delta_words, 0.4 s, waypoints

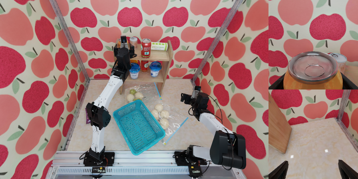R 421 704 518, 5 43 90, 99 13 -11, 93. L -72 377 684, -14 -16 98, 99 1 14, 83. Camera 878, 0 77 64, 100 0 0

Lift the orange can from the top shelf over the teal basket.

L right 1 down 5 away 2 tipaway 0 close 7
